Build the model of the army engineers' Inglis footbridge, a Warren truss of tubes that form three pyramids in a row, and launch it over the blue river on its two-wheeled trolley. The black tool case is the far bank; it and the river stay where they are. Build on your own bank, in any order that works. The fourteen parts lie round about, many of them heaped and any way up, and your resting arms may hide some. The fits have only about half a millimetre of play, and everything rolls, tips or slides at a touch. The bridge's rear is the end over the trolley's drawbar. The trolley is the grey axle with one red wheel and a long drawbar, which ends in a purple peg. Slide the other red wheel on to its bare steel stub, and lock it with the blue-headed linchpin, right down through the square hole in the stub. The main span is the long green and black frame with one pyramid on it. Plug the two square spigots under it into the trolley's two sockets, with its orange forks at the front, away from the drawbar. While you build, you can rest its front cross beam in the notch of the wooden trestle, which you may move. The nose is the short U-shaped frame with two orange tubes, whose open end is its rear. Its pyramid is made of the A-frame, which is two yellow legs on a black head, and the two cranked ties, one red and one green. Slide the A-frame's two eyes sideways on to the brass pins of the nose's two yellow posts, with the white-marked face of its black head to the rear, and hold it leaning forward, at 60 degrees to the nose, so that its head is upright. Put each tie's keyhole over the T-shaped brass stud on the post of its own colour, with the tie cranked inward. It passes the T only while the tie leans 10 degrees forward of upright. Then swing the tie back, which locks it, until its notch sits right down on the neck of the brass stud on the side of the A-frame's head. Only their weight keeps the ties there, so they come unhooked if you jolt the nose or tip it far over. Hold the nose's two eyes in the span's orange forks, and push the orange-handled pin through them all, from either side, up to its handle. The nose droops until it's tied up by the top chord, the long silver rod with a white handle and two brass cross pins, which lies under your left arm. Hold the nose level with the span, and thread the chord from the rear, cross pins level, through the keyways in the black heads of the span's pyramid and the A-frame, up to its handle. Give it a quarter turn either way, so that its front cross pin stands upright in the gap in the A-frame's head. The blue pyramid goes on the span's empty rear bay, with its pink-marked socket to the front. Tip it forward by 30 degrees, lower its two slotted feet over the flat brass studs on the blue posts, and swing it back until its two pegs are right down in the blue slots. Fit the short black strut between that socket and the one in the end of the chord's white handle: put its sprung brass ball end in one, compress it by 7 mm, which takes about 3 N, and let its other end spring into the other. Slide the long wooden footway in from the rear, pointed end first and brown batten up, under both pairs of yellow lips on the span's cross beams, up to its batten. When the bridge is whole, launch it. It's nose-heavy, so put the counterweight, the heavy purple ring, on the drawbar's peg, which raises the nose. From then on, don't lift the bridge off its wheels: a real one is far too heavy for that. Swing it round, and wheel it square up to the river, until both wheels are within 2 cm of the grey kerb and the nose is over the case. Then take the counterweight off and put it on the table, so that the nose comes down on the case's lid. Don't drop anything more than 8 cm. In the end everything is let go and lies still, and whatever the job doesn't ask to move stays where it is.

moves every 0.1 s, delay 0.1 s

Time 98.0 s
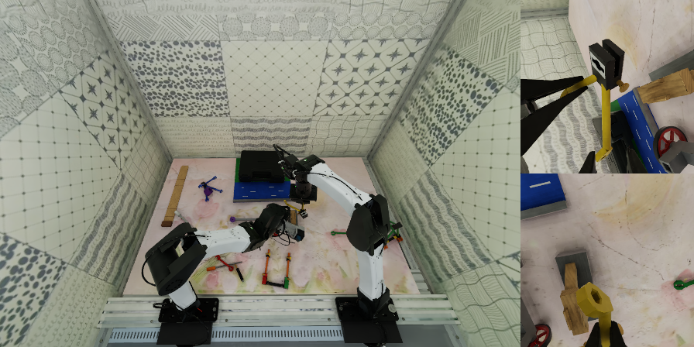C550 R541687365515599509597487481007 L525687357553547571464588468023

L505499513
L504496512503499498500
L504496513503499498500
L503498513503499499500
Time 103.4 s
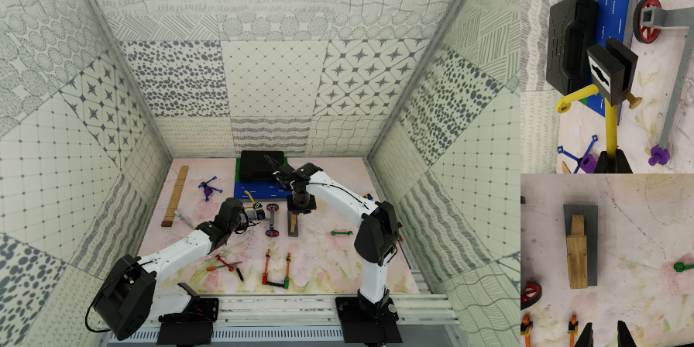C550 R536686344512599506599487511018 L471686357517563576526571435007

R465511447505456515500 L407518467487467496494
R464512450505454515500 L409517468490468498494
R464512450505453516500 L418515472492470499494
R464511449505453516500 L427514476492473500494
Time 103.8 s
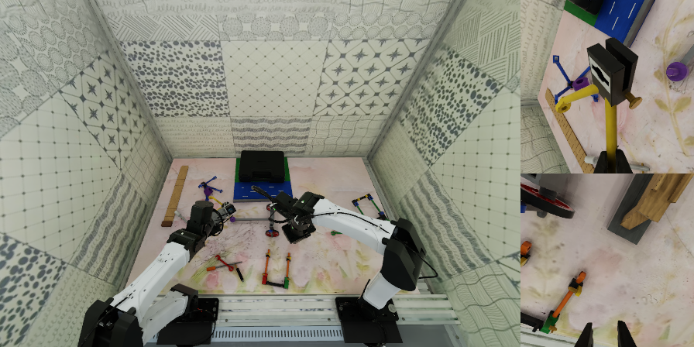C550 R528693324500600507584496554018 L440686351492566574552566446007

R464510448505453516500 L474514487493490500494
R463510447505453517500 L516515497494505500494
R464513445504454516500 L534512501495512499494
R464515444504455516500 L526508502497509499494
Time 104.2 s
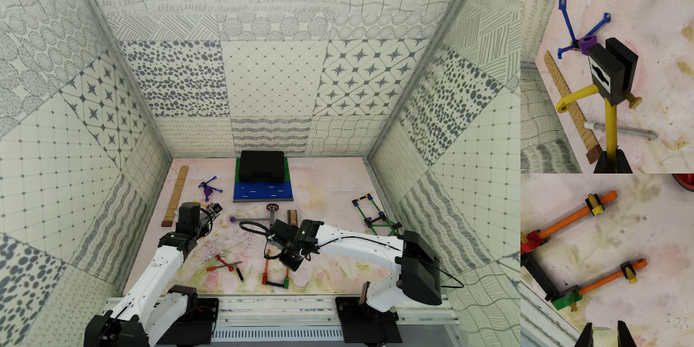C550 R521700306488599504549502587018 L437690350489571569553563444007

R468514457503465515500 L511500502500503499494
R472512470503475514500 L506496502
R477507487502487512500 L505495502
R481505494502493509500 L504495502
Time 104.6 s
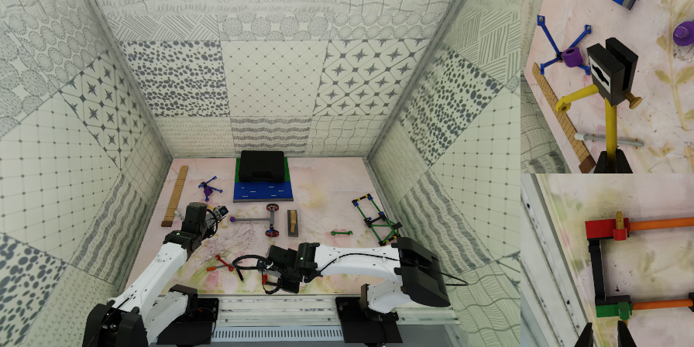C550 R515707294480598500521504598018 L439691349490572569552563442007

R485503497501496507500 L503496502
R490502497500497505500 L503496502
R494501496500498504500 L503497502
R495500496500498504500 L502497501
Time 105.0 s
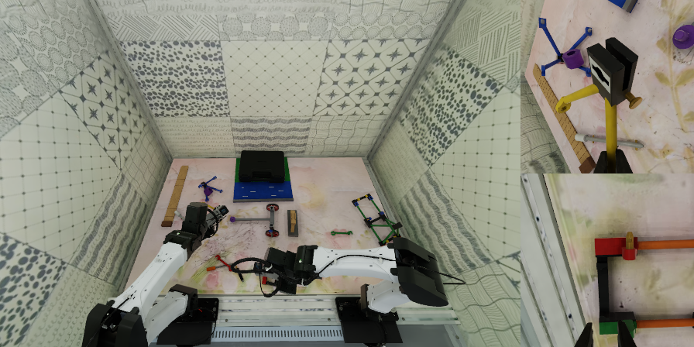C550 R513707295477597501519503598018 L440690350491572569552563442007

R496500496499498504500 L501498501
R496500496499498503500
R496498496500498503500
R496497498
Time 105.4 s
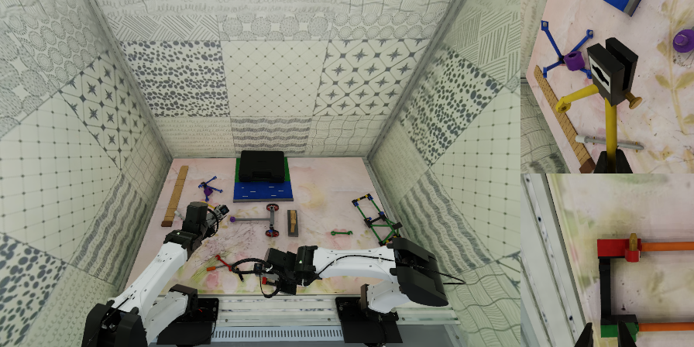C550 R512708294476597500517504598018 L440690350491571570552563442007

R498498499
R499497500
R500497501
R500497501
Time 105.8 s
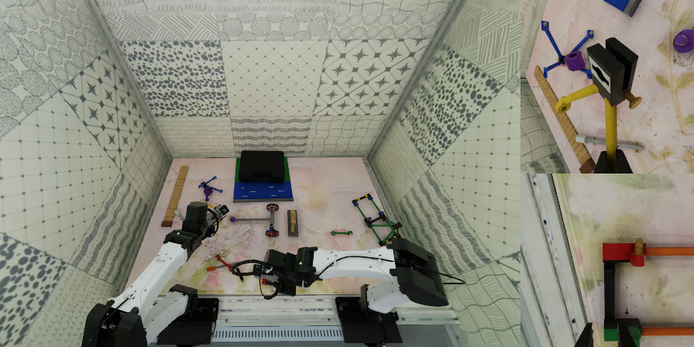C550 R512708293475597500516504599018 L440690350491571570552563442007

R500497501
hold
hold
hold
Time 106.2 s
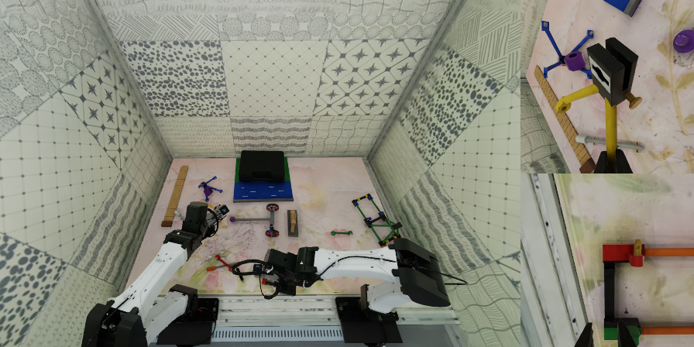C550 R512707293474597500516504599018 L440689350491571570552563442007

hold
R499508503500501500507
R498515505501502500507
R498517506
R497519505
R496519505
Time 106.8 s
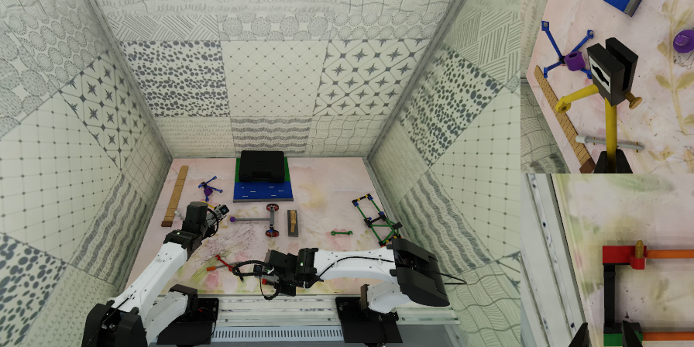C550 R511710293473596500516504599025 L440689350491571570552563442007

R496518504
R497515504
R497514504
R498515504
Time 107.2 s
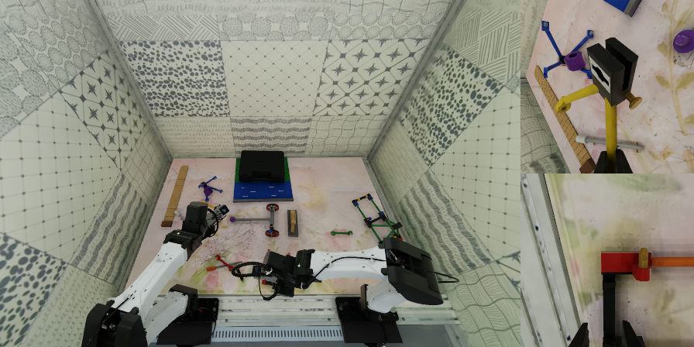C550 R510713294472596501516504599025 L440689350491571570552563442007

R499516503
R500517503
R500514503
R500511503
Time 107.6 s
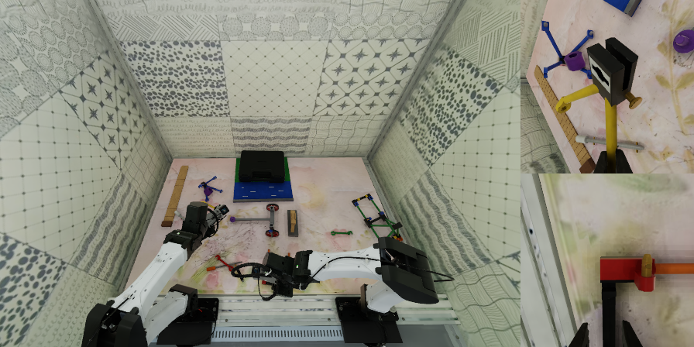C550 R510716294472596501516504599025 L440689350491571570552563442007

R501509503
R501508503
R502508503
R502507503
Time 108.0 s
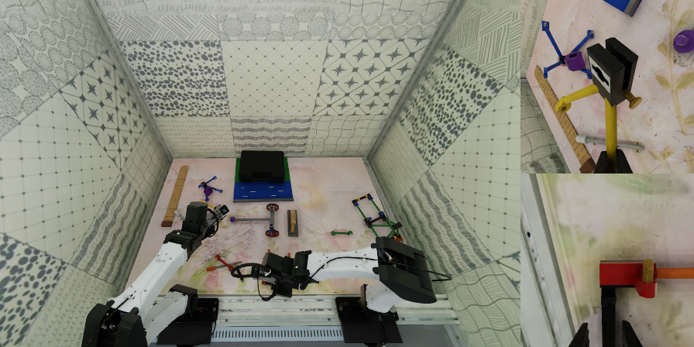C550 R509717294473596501516504599025 L440689350491571570552563443007

R502504502
R501502502
hold
hold
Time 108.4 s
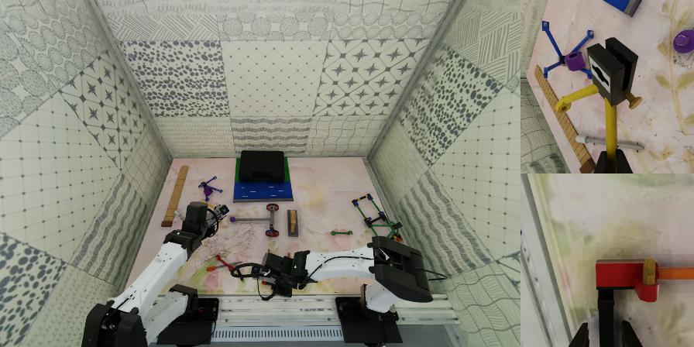C550 R510718294473596501517504598025 L440689350491571570552563443007

R500500500501500500476
R500500499501500500476
R500500499500500500491
R500500500500500500492
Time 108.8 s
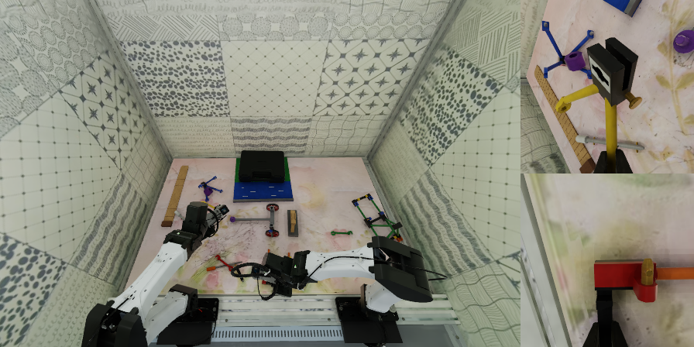C550 R510718295474596501517504598010 L440689350491571570552563443007

R500500500500500500492
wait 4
R498491501501500501491 L510503487498503497494
R496483502501500502491 L520505475496506495494
R500476503500500503491 L539505457493513489494
R505470505499499503491 L552510442488518484494
R528472506500488502491 L560519431481523480494
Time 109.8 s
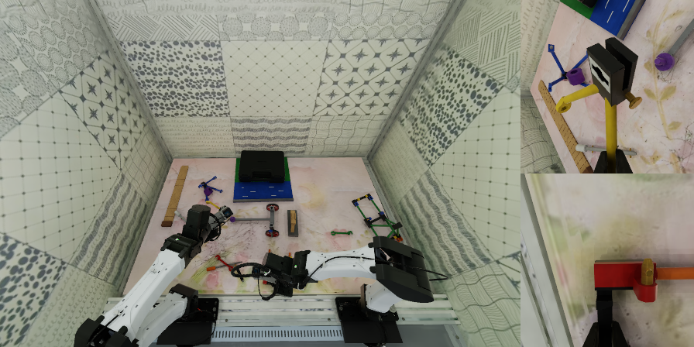C550 R511716295475597501517503598010 L451683343507568573550561439007

R550480508501476501491 L563526426476526478494
R570489507501464499492 L568534433473528477494
R579497503500454497492 L574538440472530476494
R577500501499450498492 L580539456473531474494
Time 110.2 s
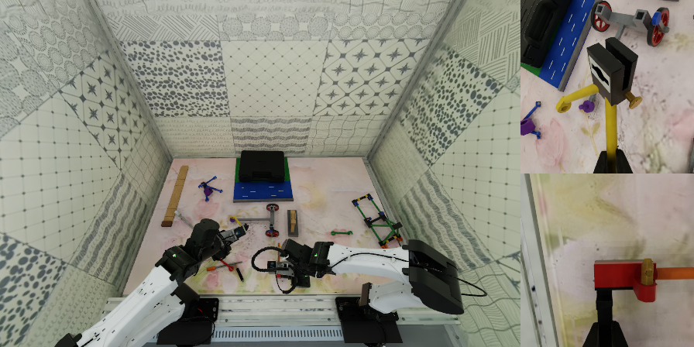C550 R530712301475597498498501600010 L473686325544572554539539417007

R575503499499447499492 L587537470476532472494
R556507493498456500492 L593531480479531470494
R537510489497465502492 L598521484483532467494
R515509486497475503492 L597513486487529467494
